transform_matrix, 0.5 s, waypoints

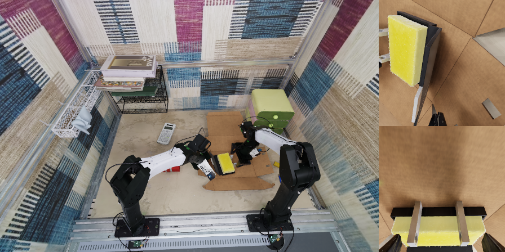R 305 -203 57, -7 34 -94, -99 -16 2, 84. L 281 -38 92, 22 -47 -85, -36 77 -52, 0. Camera -109 46 883, 63 0 -78, -3 -100 -3
right matrix: 0.146 -0.987 -0.070 0.305 -0.927 -0.161 0.339 -0.203 -0.346 0.015 -0.938 0.057; gripper: 0.084
left matrix: -0.905 -0.364 0.219 0.281 -0.425 0.773 -0.471 -0.038 0.002 -0.519 -0.855 0.092; gripper: 0.000

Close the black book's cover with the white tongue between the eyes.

right matrix: 0.142 -0.986 -0.082 0.305 -0.927 -0.162 0.339 -0.196 -0.347 0.028 -0.937 0.037
left matrix: -0.905 -0.363 0.219 0.281 -0.424 0.773 -0.471 -0.038 0.001 -0.520 -0.854 0.091
